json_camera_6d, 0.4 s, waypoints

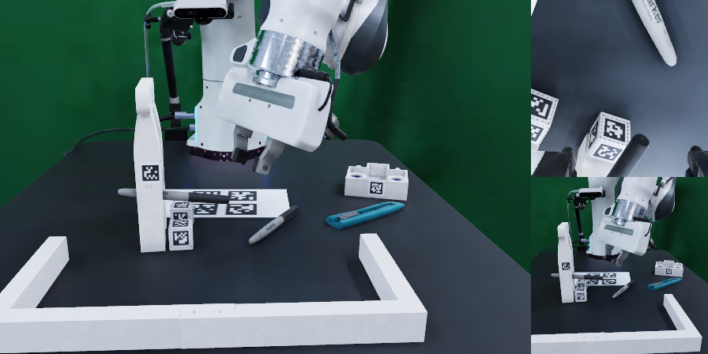R -18 -24 652, -33 94 10, 54 27 -79, 40. Camera 279, 1 -95 -30
{"arm": {"position": [-0.018, -0.024, 0.652], "rotation": [0.774, 0.207, 0.599, 0.543, 0.271, -0.795], "gripper": 0.040}}

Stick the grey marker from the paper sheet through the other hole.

{"arm": {"position": [0.030, -0.022, 0.708], "rotation": [0.437, 0.080, 0.896, 0.884, 0.144, -0.444], "gripper": 0.042}}
